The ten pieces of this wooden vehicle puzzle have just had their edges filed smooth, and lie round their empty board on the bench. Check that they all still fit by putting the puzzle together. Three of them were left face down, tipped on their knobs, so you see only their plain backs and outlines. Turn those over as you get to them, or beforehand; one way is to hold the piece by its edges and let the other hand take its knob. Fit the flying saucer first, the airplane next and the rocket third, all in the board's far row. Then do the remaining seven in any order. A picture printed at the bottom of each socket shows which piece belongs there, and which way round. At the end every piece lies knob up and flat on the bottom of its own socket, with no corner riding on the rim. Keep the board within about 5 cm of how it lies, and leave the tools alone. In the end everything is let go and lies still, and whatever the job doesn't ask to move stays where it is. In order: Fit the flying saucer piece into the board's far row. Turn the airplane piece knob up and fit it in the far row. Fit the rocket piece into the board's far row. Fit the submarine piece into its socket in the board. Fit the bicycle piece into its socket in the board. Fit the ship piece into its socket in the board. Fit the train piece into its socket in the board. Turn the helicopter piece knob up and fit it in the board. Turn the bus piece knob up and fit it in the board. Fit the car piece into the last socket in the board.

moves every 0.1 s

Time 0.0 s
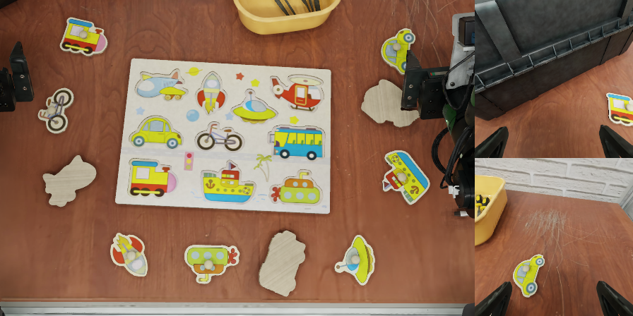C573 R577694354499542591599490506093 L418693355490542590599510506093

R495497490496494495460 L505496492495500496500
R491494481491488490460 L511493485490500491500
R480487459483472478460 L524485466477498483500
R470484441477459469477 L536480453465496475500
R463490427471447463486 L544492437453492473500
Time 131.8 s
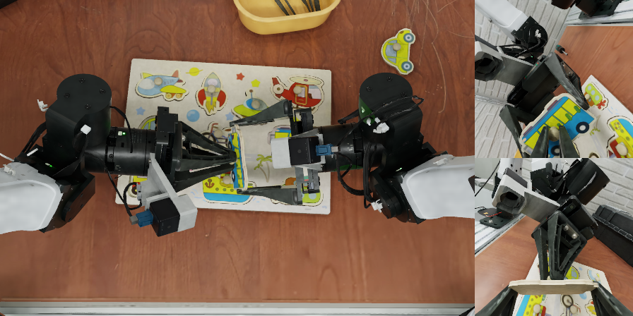C573 R504684312401513493490470595079 L504682310598518498483587454011

R500499500501500501514
hold
R501502499
R501503499
R504502499
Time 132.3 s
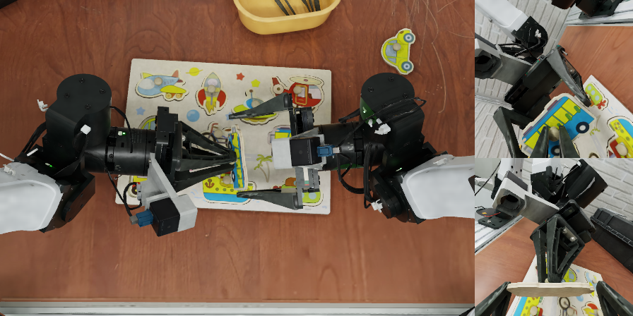C573 R504683312401512494490467594092 L504682310598518498483587454011

R507502499
R516501499
R525500499
R529499504498503496460
R527497509499505493460
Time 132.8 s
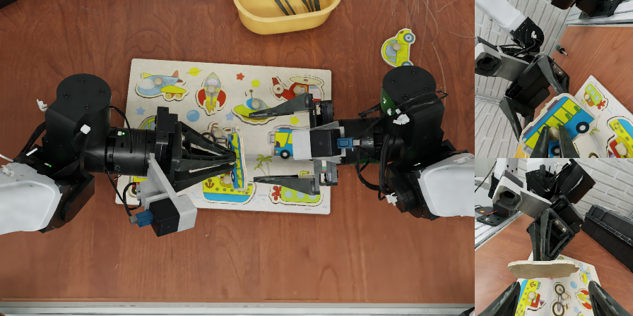C573 R511682315401513498494468595064 L504682310598518498483587454011

R536498523498511484460 L503500502493497502490
R546500538497517477477 L506499505486494505490
R557506549495519469486 L513498513469485513490
R562519546491518464500 L519497520456477520490
R564535540485512459500 L522502525446469527490
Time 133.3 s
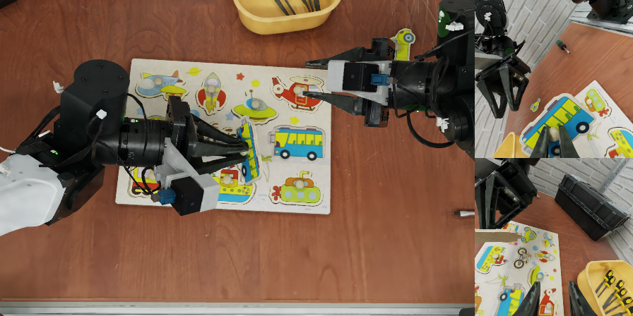C573 R528674337410537523508462592031 L509678313596527503481572433011

R566544536481508457500 L519514526440463532490
R564554530477501458500 L515530525438457537490
R564557523475496459500 L512540524439452541490
R563557520473490463500 L510553524444447545490
R562555518472486466500 L507557523450444547490
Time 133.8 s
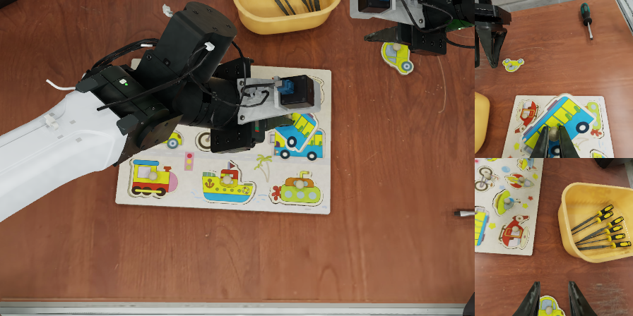C573 R551689362439577518498476597031 L522679324573567512506511401011

R552552507473485473500 L503561521461442548490
R542549494474486480500 L500562519469442549490
R525537477478489488500 L494559509480453541490
R514526473484492494500 L489554500488464533490
R506514473488495497500 L482544492493477523490
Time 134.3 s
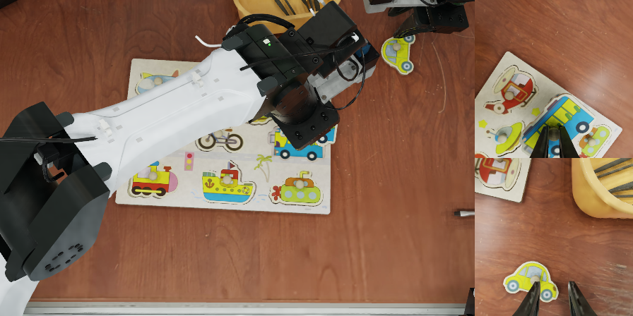C573 R563703369456590499484493598031 L530696329531594513553495415011

R503508479491497499500 L488533494497486514490
R502507481491498500500 L494523498500491508490
R502506482491498500500 L498519500501494505490
R501506482491498501500 L498518500501496505490
R501506483492498501500 L497518500501498505490
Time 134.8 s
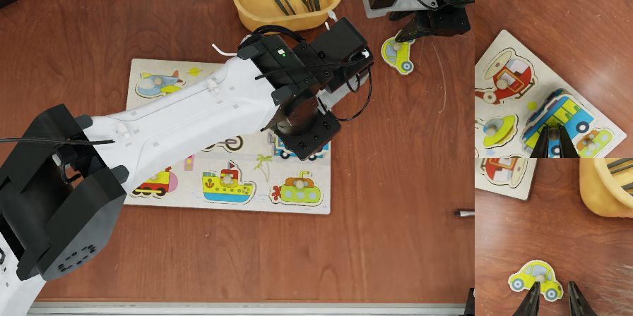C573 R564703367458590497482495598031 L528701327521597513562497421011

R501506485493499501500 L497518500500498505490
R501506489494499501500 L497518501500498504490
R501506492495500501500 L497518501500498504490
R501504496 L497517501500499504490
L497515500500499504490
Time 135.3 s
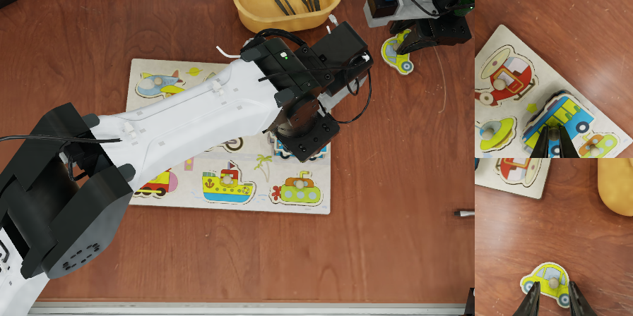C573 R564705363457590489481503598031 L528704327519597513563498422011

R499497501 L498509500
R499497502 L500503500
R499497502
R499497502
R499497502
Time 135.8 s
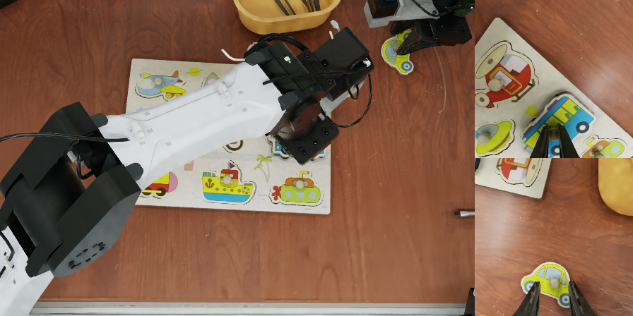C573 R564705363457590489481503598031 L527706327517598514563500422011

R499497502
R499497502
R499497502
R499497502
R500502501502500500500 L500500499
R501507501503500500500 L499500498
R501511500504499500500 L499501498
R502511500505499500500 L499502497
R502504503506499500500
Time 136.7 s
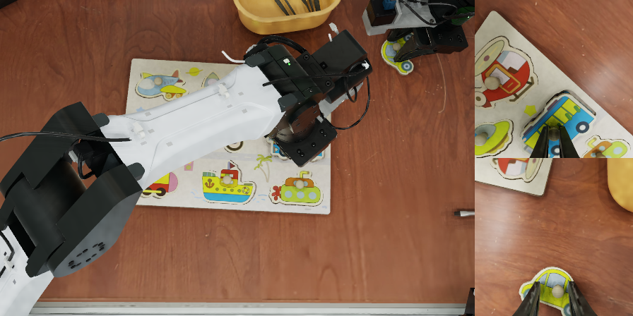C573 R564709362456589490481502598031 L527707326516598513563500422011

R502501504506499499500 L501498499
R502501504504499498500 L501496500
R502501504504499498500 L501496500
R502501504503499498500 L501496500
R502501504503499498500 L501496500
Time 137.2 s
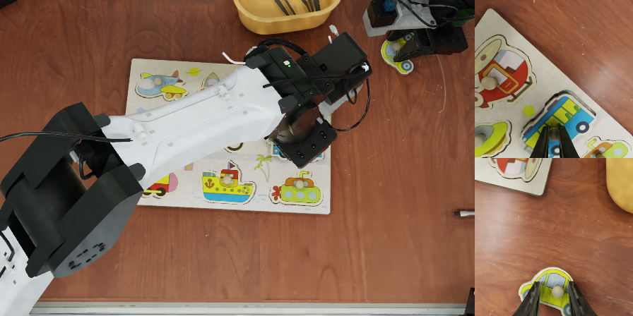C573 R564709362455589491481500598031 L527707326516598513563500422011

R502501504503500498500 L501496500
R502501503503500498500 L501496500
R502500502 L500496500
R502501502 L500496500
R502501502 L500496500
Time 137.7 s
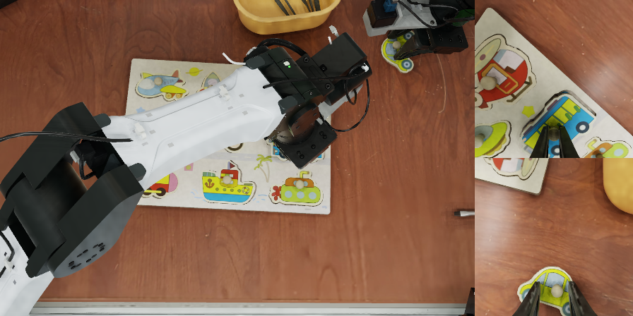C573 R564709363456589494481497598031 L527707326516598513563500422011

L501496500
L501496500
L500496500
L501499501
L501503501500501500490
L501505501
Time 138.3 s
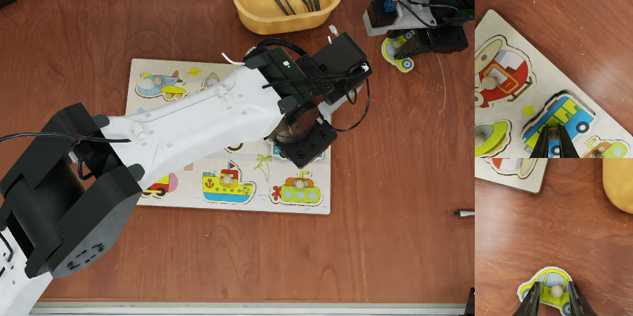C573 R564709363456590494481497598031 L527707326517598513563500422011

L501506500
L501506500
L500507500
L500506500
L500506500
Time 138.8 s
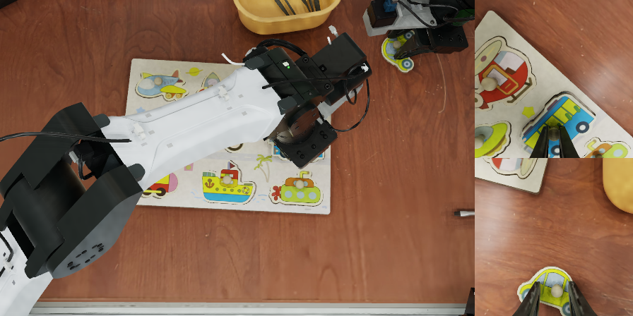C573 R564709363456590494481497598031 L527707326517598514563500422011

L500505500
L500505500
L500505500
L500505500
L500505500
L500505500
L499505500
L500505500
L499505500
L499504500
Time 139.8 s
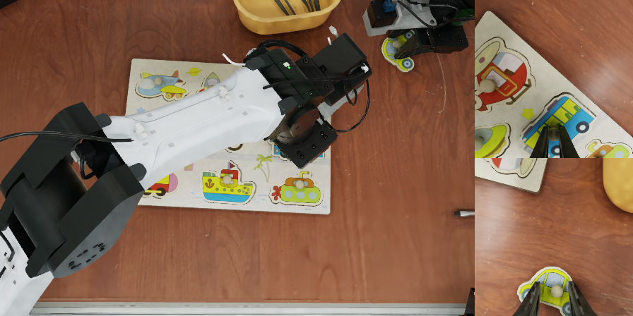C573 R564709363457590494481497598031 L527708326517598514563500422011

L500503500
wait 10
R501501501 L499501499500499500520
R502501503499499499500 L499501499500499501520
R502501503499499499470 L499501499500500500516
R499502500498500501470 L498499500
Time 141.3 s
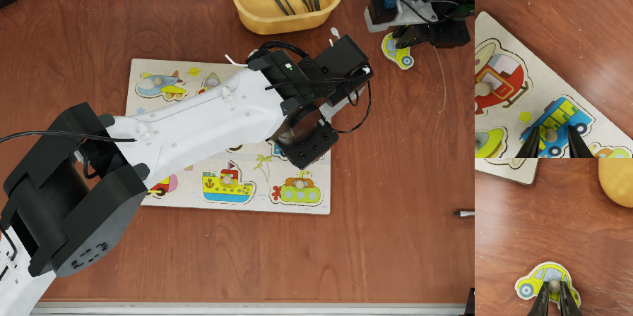C573 R566709366459591496480496598012 L528708326517598513562500422029

R497502495497500502488 L498499500
R497503493496500503490 L498499500
R496502493496500503490 L498499500
R496502493496500503490 L498499500
R496502495497500503490 L500487501501499498500
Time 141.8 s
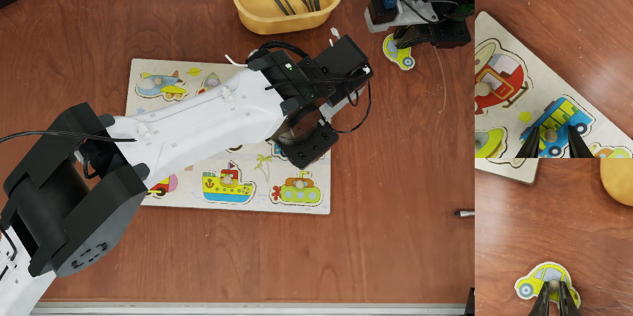C573 R566709365460591495480497598011 L528709326517598513562500422029

R496501496498500503490 L502475502503500496500
R497488499502500503490 L503464503505500494500
R498475503505500502490 L504453503506500491500
R499463506509500501490 L499451503506500492500
R500450509513500500490 L494453503505500493500
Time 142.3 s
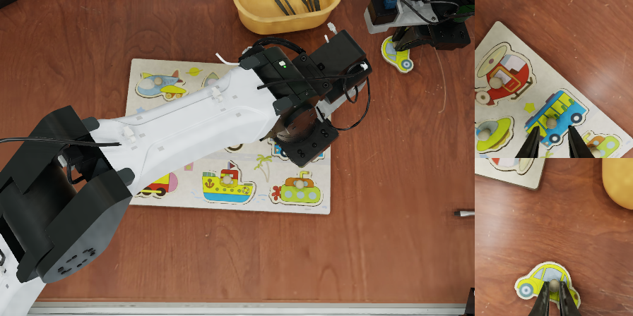C573 R565708364458591494480498598011 L527703326520597516562500422029

R496447509513501499490 L470460499504500497500
R492450507511503499490 L447466496502500501500
R472454498504512494490 L427467496502500502500
R454457490498520490490 L423464499503500501500
R435457481496529487490 L422466497502501500500
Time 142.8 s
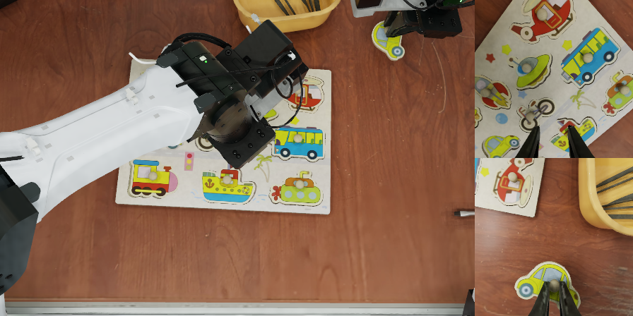C573 R556696363463593499489497599011 L503696323515598515564502423029

R430458476495536485490 L423471495502503500500
R434464476498544486490 L422476493501503500500
R438470480501549486490 L422480491500504500500
R438478482505552489490 L423483490500505499500
R436481485509553492490 L423485489499506498500
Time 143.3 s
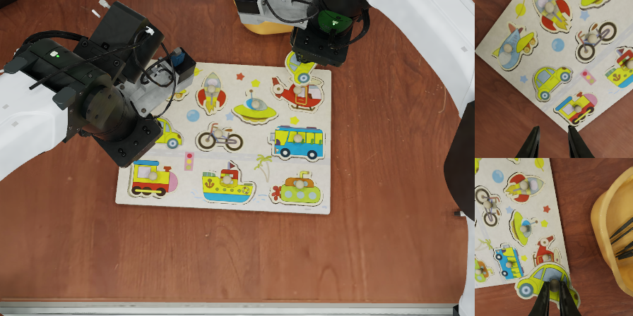C573 R527690350481598500525505597011 L472692322512598515566504425029

R435486488514554497490 L424489488499507498500
R434490490517555501490 L425491487500507497500
R433497493520555506490 L426494485501508496500
R431502495521555510490 L427495485501509495500
R431512497521553515490 L429496487502510495500
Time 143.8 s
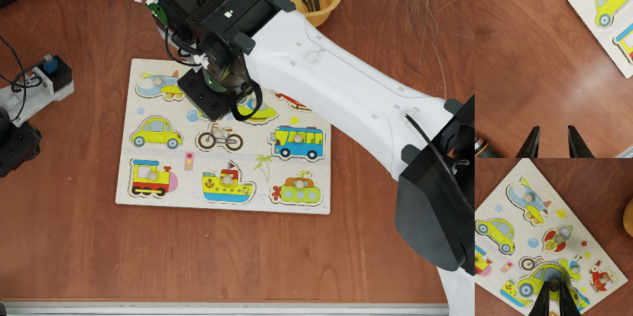C573 R497693336492598519575493566011 L433692318511599512570500428029

R432520498520551518490 L432498488503511495500
R445521501518541517490 L449498490504512495500
R456518504516532515490 L464498492504512495500
R472511508513522512490 L487496496503511495500
R480507510512515510490 L499493500504509496500
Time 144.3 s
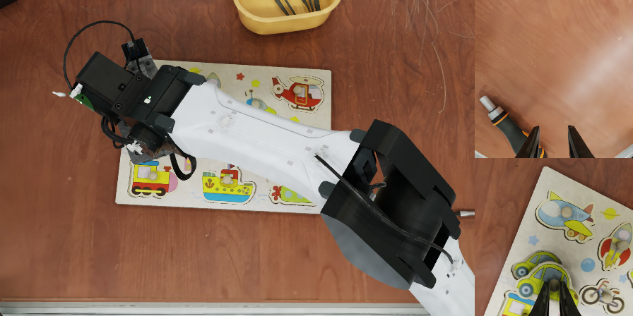C573 R480705329493595532594496534011 L413695314514598511566499425029

R487501511510510508490 L505491502504506497500
R489498512510507506490 L505490502503504497500
R489495511509505506490 L505490502503502497500
R490494510509503505490 L505490502503502497500
R492494509508503504490 L503491503503501497500
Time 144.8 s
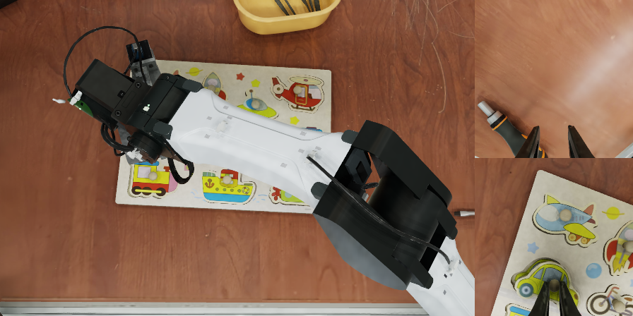C573 R479707330492593535596498528011 L414694314517598511562498422029

R493494509507502503490 L502491503503500499500
R493493508507502503490 L500493503
R493493508507502503490 L500495501
R494494508506502503490 L499498501
R495494506505501502490
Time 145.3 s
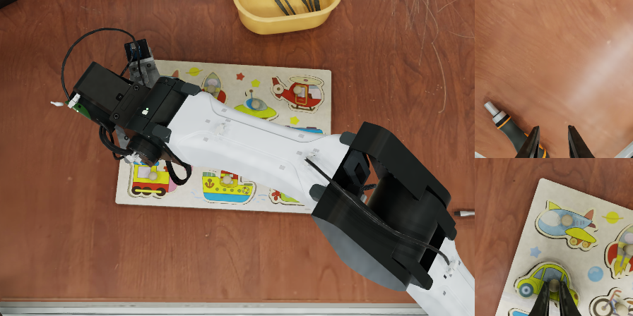C573 R477707331491592539596498527011 L414692314518597513562499422029

R497495505503501502490
R498496503
R499497501
R500497500
R500498499
R500498499
R500498499
R500498499
R500498499
R500498499
R500498499
R500498499
R500498499
R501498497
R501498495500498500490
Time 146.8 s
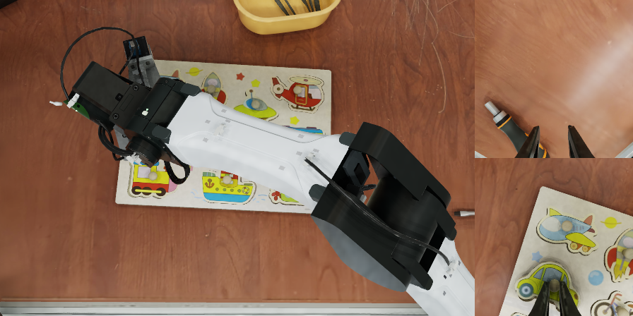C573 R477707331491591540597498526011 L414692315518597514562500422029

R502497494
R500494495
R500494496
R499493498
R499492500
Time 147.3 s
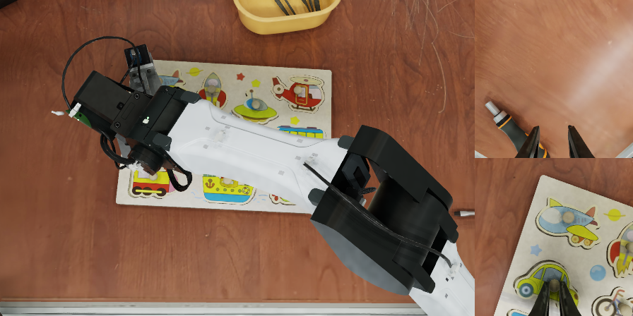C573 R478708330491591540596497527011 L414692315518597514562500422029

R499491501
R499491501
R499491501
R499492501
R499494500
R500498500
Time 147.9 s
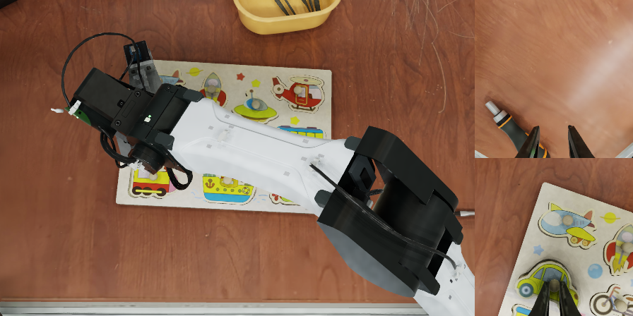C573 R477705330490591541596499527011 L414692315517598514562500422029

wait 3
R501502500
R501502500
R501503500
R500502501
hold
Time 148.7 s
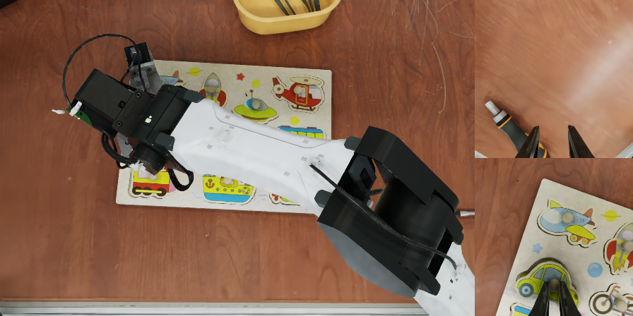C573 R478706329490591540596498527011 L414692315517598514562500422029

hold
hold
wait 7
R501503500
R501504500
R501506500
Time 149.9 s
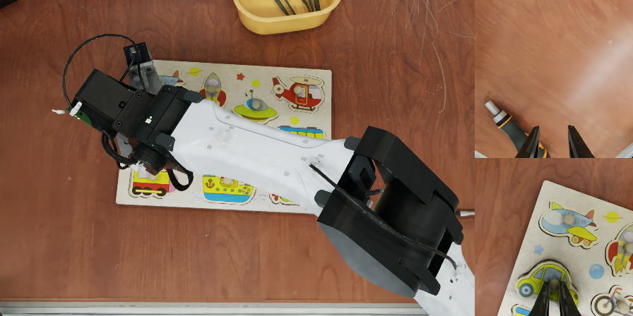C573 R477706330489591541596499527011 L414692315517598514562500422029

R501506500
R501507500
R501508500
R501507499
R501506499
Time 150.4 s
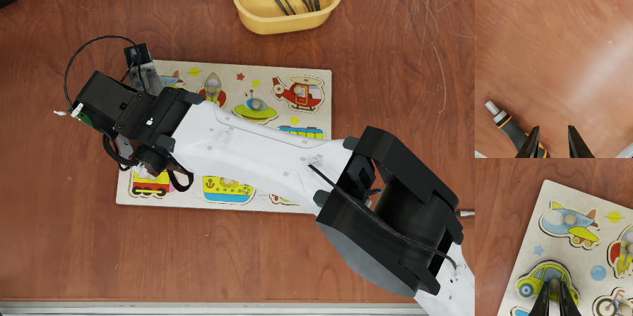C573 R477707330489590541596499528011 L414692315517598514562500422029

R501506499
R501506499
R502506499
R502506499
R502505499
R501504500
R500503500
R500503500
R500503500
R500503500
R500503500
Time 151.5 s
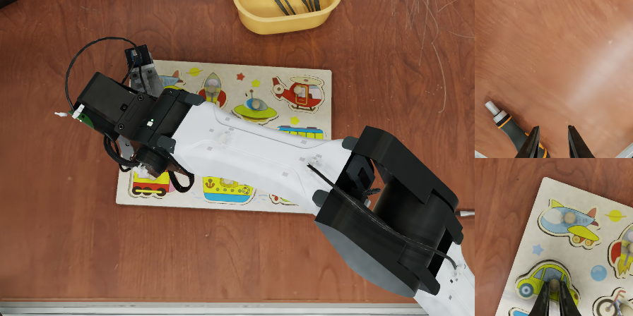C573 R477708329489591541596499528011 L414692315517598514562500422029

R500503500
hold
hold
R500501500499500499520
R500501500499500499520
R500501500499500499516
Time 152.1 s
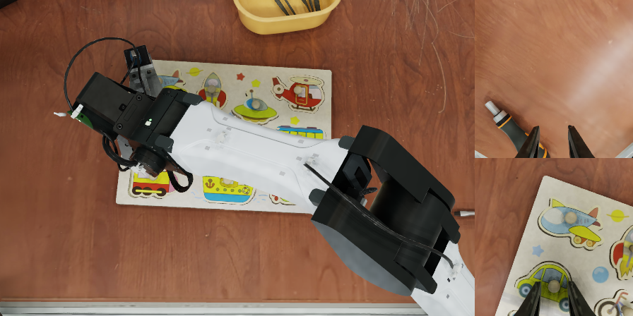C573 R477708330490591541596499528030 L414692315517598514562500422029

hold
hold
hold
hold
hold
